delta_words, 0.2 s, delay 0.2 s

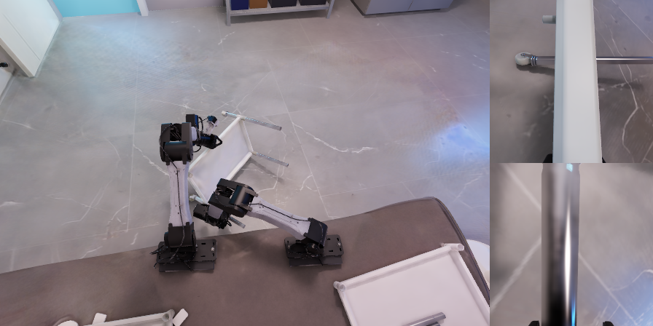R -89 1167 437, 18 88 44, 39 -48 79, 39. L -128 964 742, 59 70 41, 76 -31 -56, 24. Camera 1266, 0 84 54, 100 0 0

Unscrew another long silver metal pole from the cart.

R right 6 down 2 near 3 tipnear 1 tipright 2 open 1 L left 1 down 7 near 1 tipnear 1 ccw 1 close 24
